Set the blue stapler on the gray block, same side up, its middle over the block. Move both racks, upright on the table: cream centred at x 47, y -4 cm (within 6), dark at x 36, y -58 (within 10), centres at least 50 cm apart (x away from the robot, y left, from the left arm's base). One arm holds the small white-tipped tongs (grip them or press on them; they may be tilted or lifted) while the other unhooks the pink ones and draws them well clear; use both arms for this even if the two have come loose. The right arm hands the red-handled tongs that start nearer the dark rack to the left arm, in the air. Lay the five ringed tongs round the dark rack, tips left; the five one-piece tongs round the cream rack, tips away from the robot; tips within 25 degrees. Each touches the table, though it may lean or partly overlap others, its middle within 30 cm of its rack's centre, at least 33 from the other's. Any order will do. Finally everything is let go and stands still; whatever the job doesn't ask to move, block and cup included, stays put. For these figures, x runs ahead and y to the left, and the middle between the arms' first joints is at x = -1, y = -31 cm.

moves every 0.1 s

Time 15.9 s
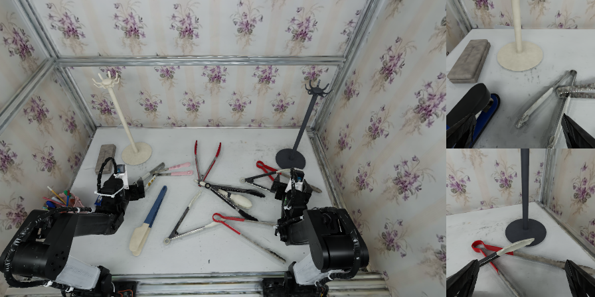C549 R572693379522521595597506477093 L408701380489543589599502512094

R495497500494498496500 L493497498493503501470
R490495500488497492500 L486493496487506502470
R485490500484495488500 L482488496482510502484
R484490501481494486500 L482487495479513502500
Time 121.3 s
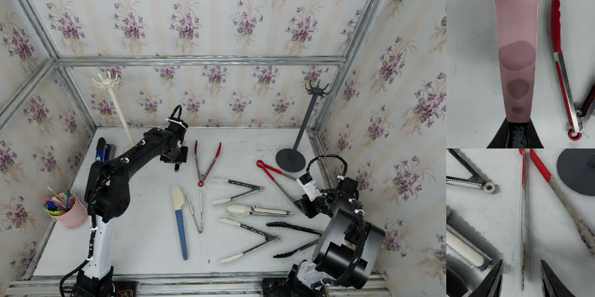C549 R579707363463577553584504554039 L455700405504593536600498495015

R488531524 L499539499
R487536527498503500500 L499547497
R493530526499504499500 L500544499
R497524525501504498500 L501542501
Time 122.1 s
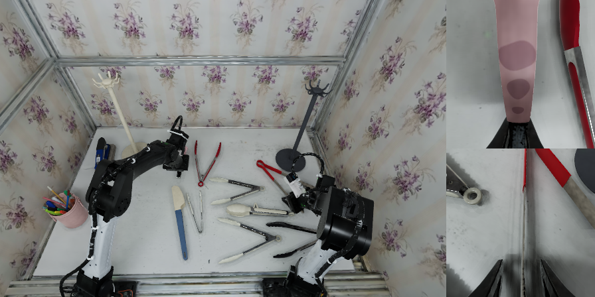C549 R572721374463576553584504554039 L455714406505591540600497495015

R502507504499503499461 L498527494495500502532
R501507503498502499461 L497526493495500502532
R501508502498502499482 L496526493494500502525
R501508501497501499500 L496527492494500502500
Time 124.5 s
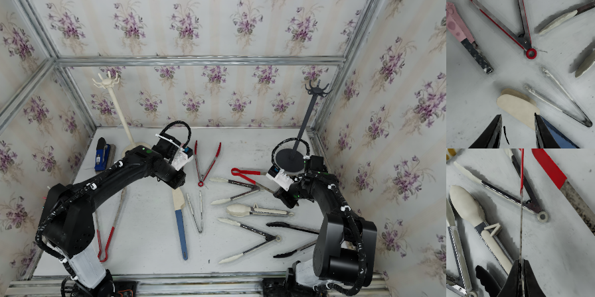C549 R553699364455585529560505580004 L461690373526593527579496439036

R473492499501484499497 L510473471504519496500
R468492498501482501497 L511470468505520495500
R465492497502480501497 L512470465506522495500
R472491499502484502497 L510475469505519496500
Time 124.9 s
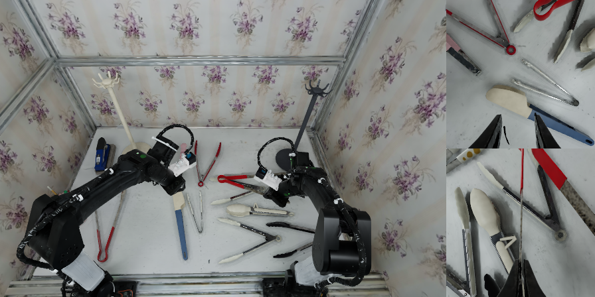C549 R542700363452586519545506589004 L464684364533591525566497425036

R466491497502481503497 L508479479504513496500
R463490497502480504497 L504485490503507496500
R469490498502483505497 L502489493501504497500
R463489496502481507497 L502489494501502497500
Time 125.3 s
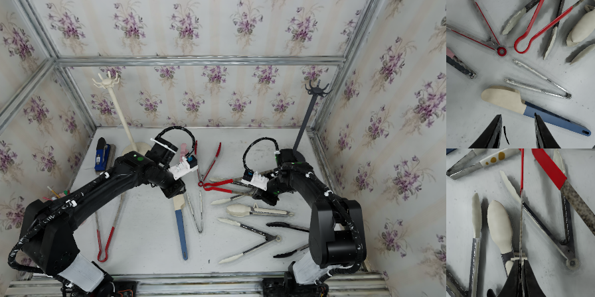C549 R533700363450586510530506595004 L465683362536590524560497420036

R460489496502480508497 L502488495502502497500
R467488497502484507497 L502488496502501497500
R464488496503482509497 L502491497
R467488495502483509497 L501496498
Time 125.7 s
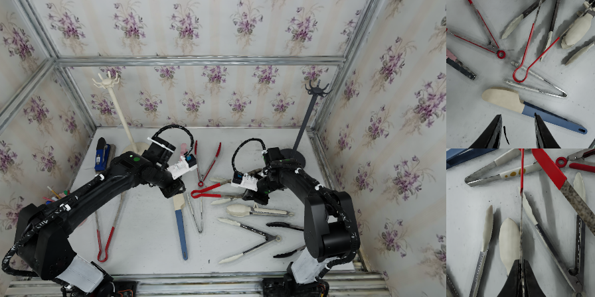C549 R523701362446584501512506599004 L466680361538589525559497419036

R467488497502484509497
R474488497502487508497
R477487496502489509497
R480486497501490509497
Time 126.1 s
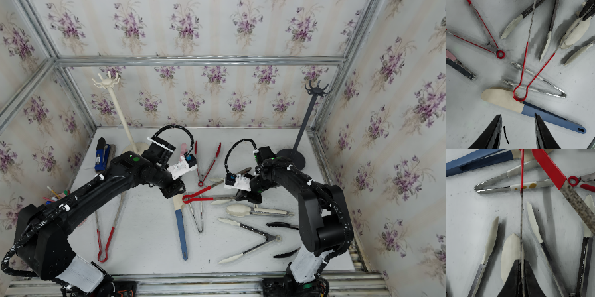C549 R516701361444583496501506600004 L466680360539589525559497419036

R479487498501490508497
R480488497501491508497
R482487496501492508497
R484487496501493508497
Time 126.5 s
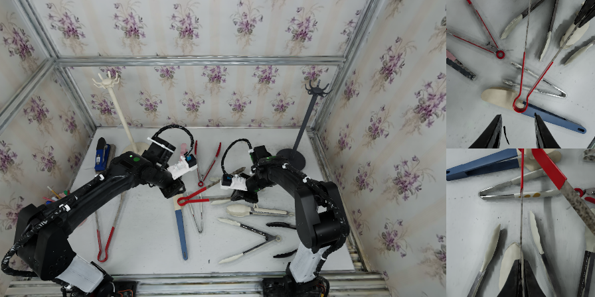C549 R512701361442581492494505600004 L466680360539589525559497419036

R484487497501493507497
R483487498501492507497
R486488498501493507497
R489488498500495507497
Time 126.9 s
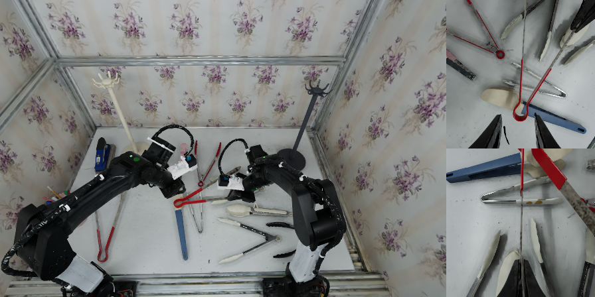C549 R509701361441580490490504599004 L466680360539589525559497419036

R493488497500497506497
R493488497500497506497
R493488498500497506497
R493488498500497506497
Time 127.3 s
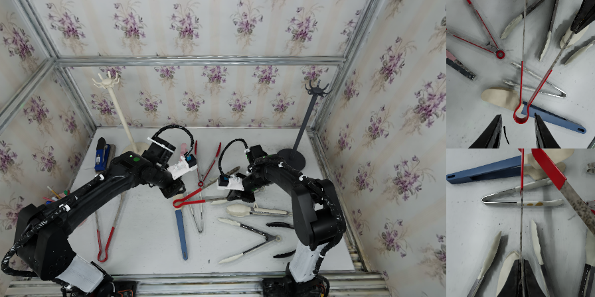C549 R508700361440579490489504599004 L466680360539589525559497419036

R495489498500498505497
R496492498500499503497
R498495498
R500497499
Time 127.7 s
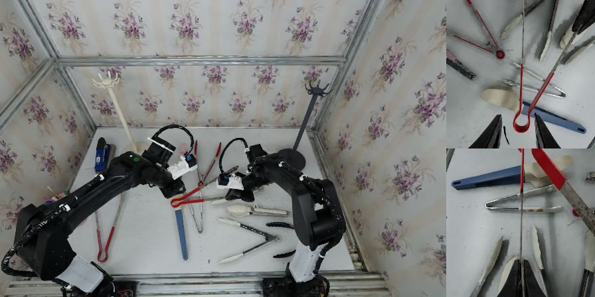C549 R507699360438577488487504599004 L466680360539589525559497419036

R500497500
R500498501
R500498501
R500498501
R500498501
R500498501
R501498501
hold
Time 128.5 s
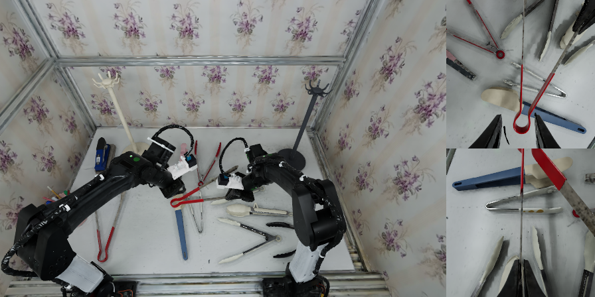C549 R507698360437577488487504599004 L466680360539589525559497419036

hold
hold
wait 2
L507513504500501501500
L515525508500503501500
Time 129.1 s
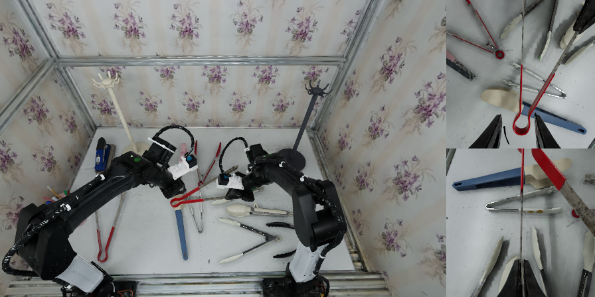C549 R507698360437577489487504599004 L467681360538589524558497419036

L514524508
L515526512
L517524515503501498500
L518525516504501498500
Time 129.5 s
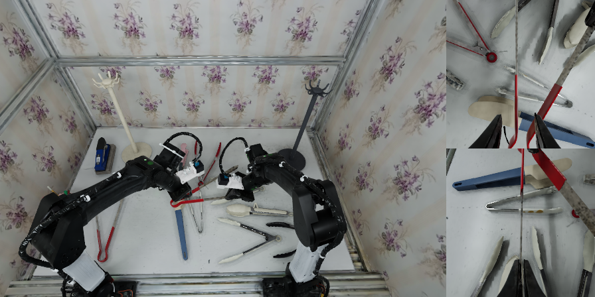C549 R507698360437577489487504599004 L471692362538590521556496417036

L517527514503501498500
L513519513504500498500
L512513513504500498500
L508507508503500498500
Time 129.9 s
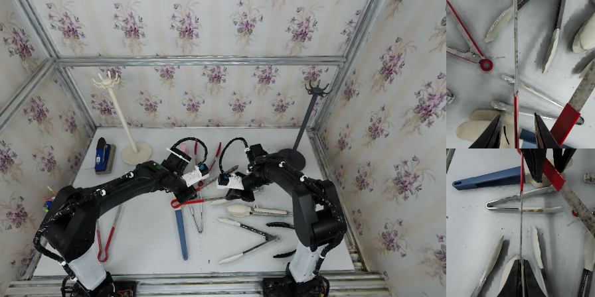C549 R507698360438578489487504599004 L475699365538590522555497417036

L506503505
L503500503501500499464
L502500502501500500464
L502500502501500500485
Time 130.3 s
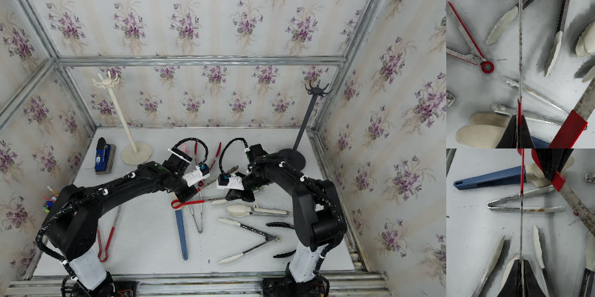C549 R507698360438578488487505599004 L475699366538589523557497418004

L503499501
L503499501
L503499501
R499500501500500501537 L502499501
R499500501500500501537 L502499501
R499500500500499500525 L502499501
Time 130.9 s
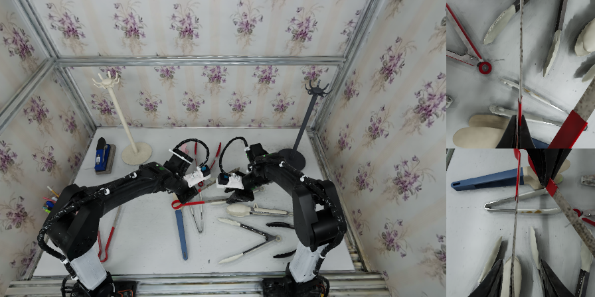C549 R506698361437577490487502599039 L476700365538590523555498417004

R500502498 L500496503
R501502497 L500496503
R502503496 L500496503
R512492498 L500496503
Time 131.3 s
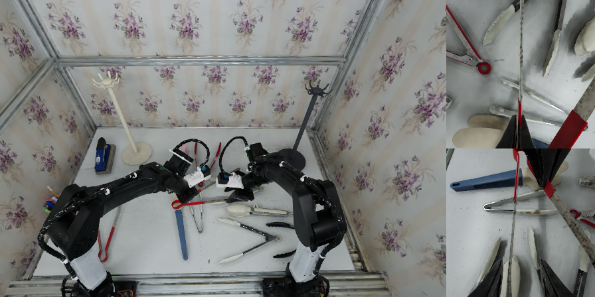C549 R506697361437577490487502599039 L476700365538590523555498416004

R522481499 L500496502
R525476500 L500496502
R526475501498503498500 L488496494499492500497
R523476498497504497500 L475495486497484501497
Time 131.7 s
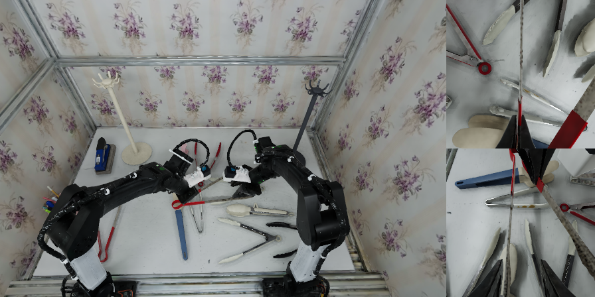C549 R513690363437577491489502599039 L475700365538590523557497418004

R511485501496510495500 L463495479496477502497
R503494505495516493500 L455495477496473503497
R496505509494522491500 L452497477496471504497
R492510514495526490500 L450501477495470505497
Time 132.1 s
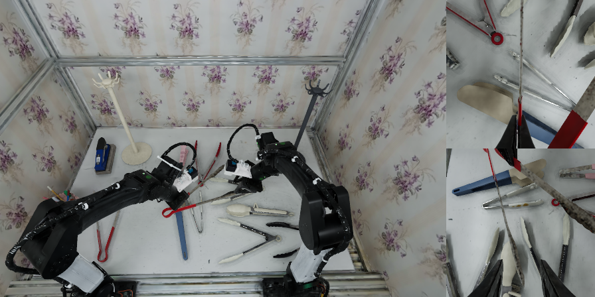C549 R513687365440580496502506600039 L464697358532590529573496432004

R490514517496529490500 L449503476495469505497
R491515520497531490500 L448504476496469504497
R492514524498532492500 L447504475497469504497
R493513526500533493500 L447505475498469504497
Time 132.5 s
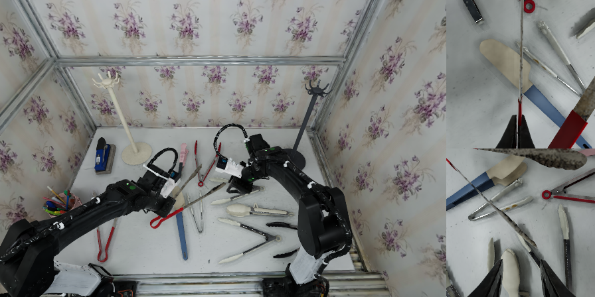C549 R509690368447584506526510596039 L452697350522591534589496454004

R493512526501534494500 L448505475498469504497
R492511526501534495500 L448507475499469504497
R492509527502534496500 L448508475500468504497
R492509529502534496500 L447509474500468504497
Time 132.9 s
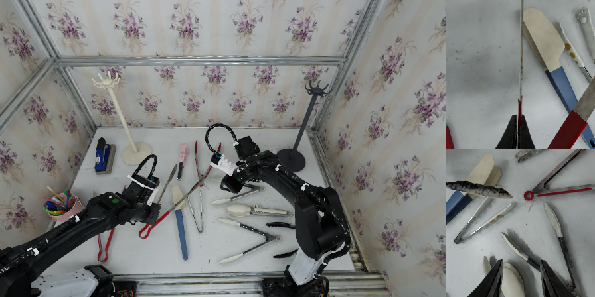C549 R505693372454587518552510585039 L439697343513591540598496479004

R493512528502534496500 L447508474501469504497
R493515528501534496500 L446509474502469504497
R493515530502534496500 L446509473502469504497
R492512532503534497500 L446510473502469504497
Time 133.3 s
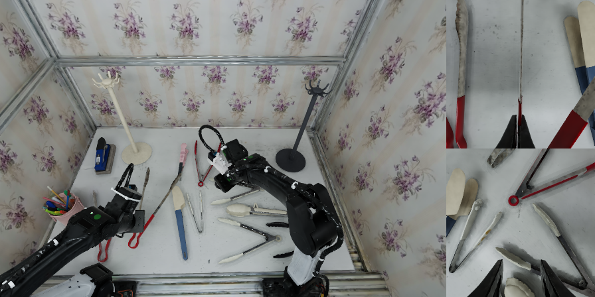C549 R502697375464589527573509568039 L426698336502589546600494506004

R491508533504534498500 L459508480501477504497
R491507532505535498500 L473508487499485505497
R491507531505535498500 L483507492498492505497
R492508530505535498500 L487507494498494505497
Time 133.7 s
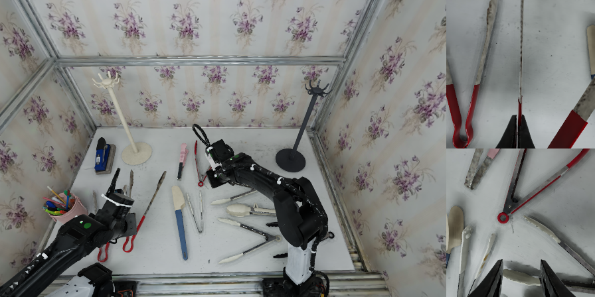C549 R497699381474590536589508545039 L421697333497588548598493518004

R494509529505535497500 L488507494498495505497
R496510527504535496500 L488507494497496505497
R497511525504534495500 L490506495498497504497
R498512523504534495500 L493503497499498503497
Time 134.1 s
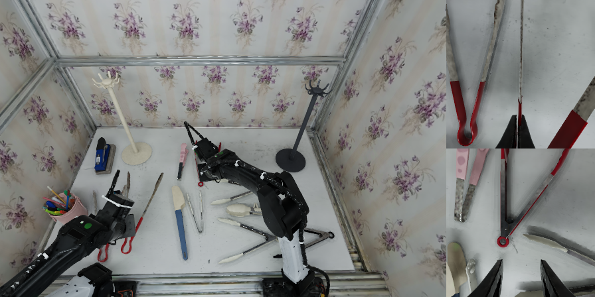C549 R492701386485590542597507522039 L419699332494588547598496521004

R500513521505534495500 L496502498
R501513520506535494500 L498501500
R505511515505526494500
R506510513506525494500
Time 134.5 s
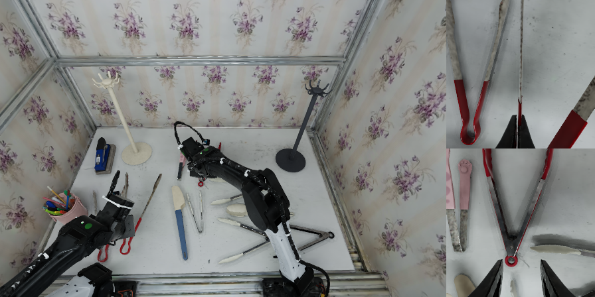C549 R487703391499589545600505493039 L418699331491588546597498523004

R508510512506523494500
R505508514507522494500
R506509510506517494500
R508509508506515494500
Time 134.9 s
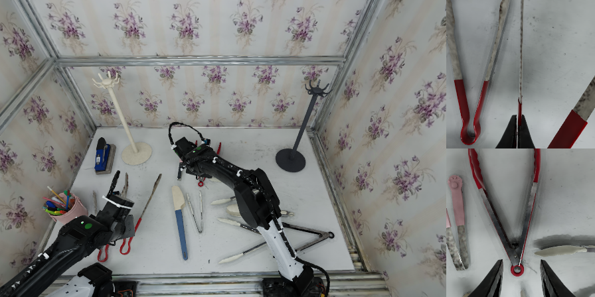C549 R485704393507588547597505477039 L418699331491588546597498523004

R508508508506515494500
R505507511507515494500
R504509511507515494500
R505510509507514493500
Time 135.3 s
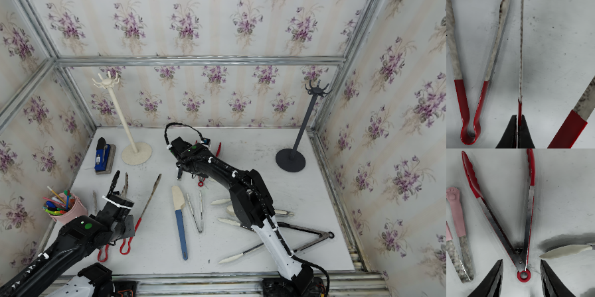C549 R484705395511587549595506468039 L418699331491588546597498523004

R508509506505511493500
R510507505505508493500
R511505504504506493500
R510505505504505493500
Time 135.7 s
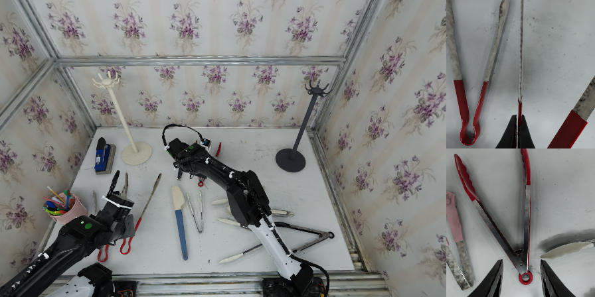C549 R484706396515586549592505462039 L418699331491588546597497523004

R508505505504504494500
R508506505504503494500
R507506504504503494500
R506504503503502495500
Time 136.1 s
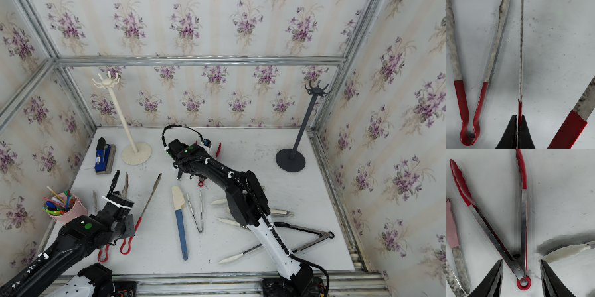C549 R485707396519584550592503460039 L418699332491588546597497523004

R504503502502501497500
R502501501
hold
hold
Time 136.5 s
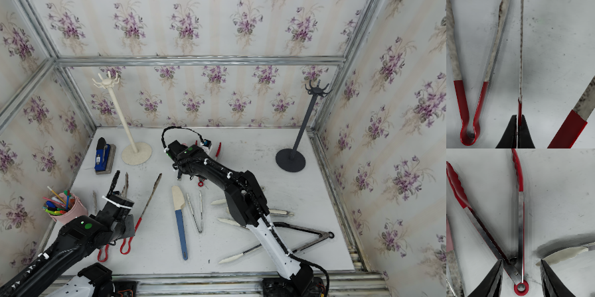C549 R486707397522583551591501459039 L418699332492588546597497523004

hold
hold
R499498500
R499498500
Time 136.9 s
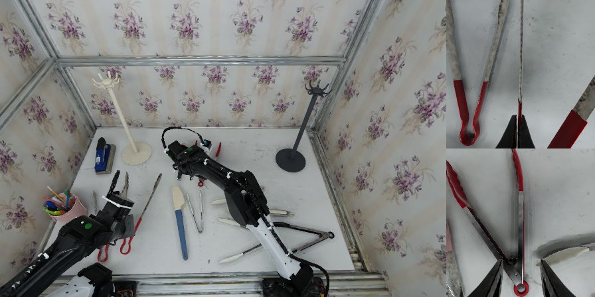C549 R486708397522583551591501459039 L418699331492588546597497523004

R499498500
R499498500
R499498500
R503510507 L500514499
R507522515 L500528499
R509532520 L500537500
R511538524 L502536503
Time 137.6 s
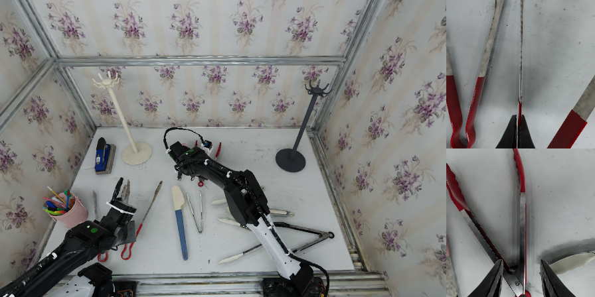C549 R487710399521583552591502460039 L417707329490590543597500523004

R510538523 L504529508504500498497
R507535519 L505524510505500498497
R504528515 L505517511505500498497
R502522512 L505513510505500498497
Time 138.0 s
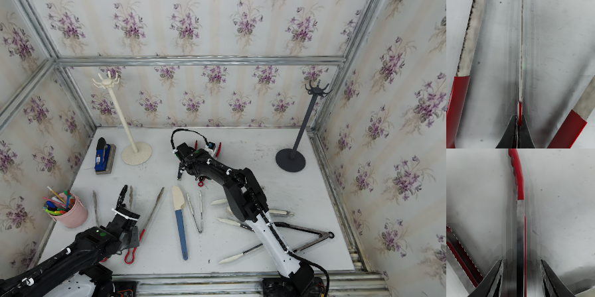C549 R490720405522582552591502459039 L417719330490590542597500523004

R501516508 L505505509505500498497
R501512505 L503504505503500499497
R500510503498499500460 L501503501501500500527
R501510502498499500460 L500503500500500500527
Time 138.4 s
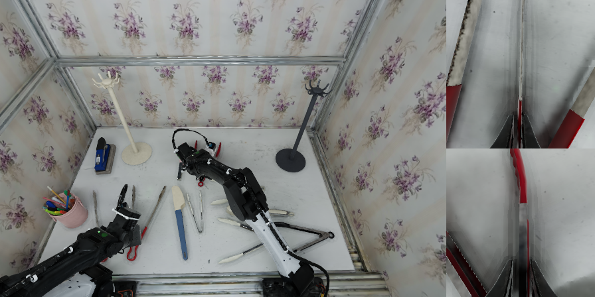C549 R490721407522582553591502459013 L418719332492588546597497523020

R501510502498499500482 L500502499500500500519
R501510502498499500492 L499502498
R501510501498499500492 L499502497
R501509501498499500492 L499502497
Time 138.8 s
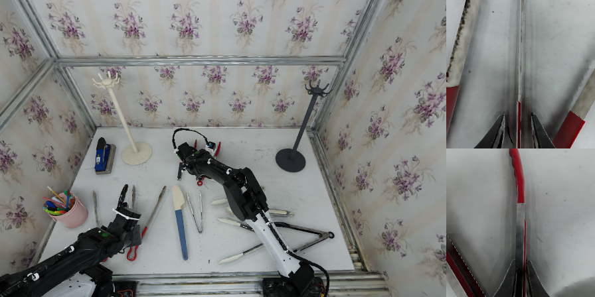C549 R490721407521582553592502460008 L418719332492588546597497523029

R501490500 L501485489
R501471498 L502468480
R503455497497499500492 L503453479
R504441498499497500492 L501446482501498501500
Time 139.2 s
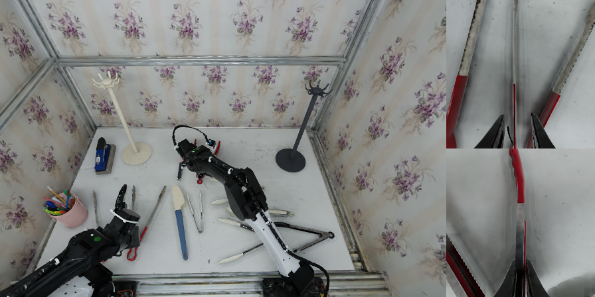C549 R490717407520584550592501461008 L421710329496587550598493520029

R508444500500493500492 L493456497503497503540
R513450501500488500492 L486467511505498505540
R512454501502488501492 L485477518506498505522
R510451505505486504492 L488476529510501504500
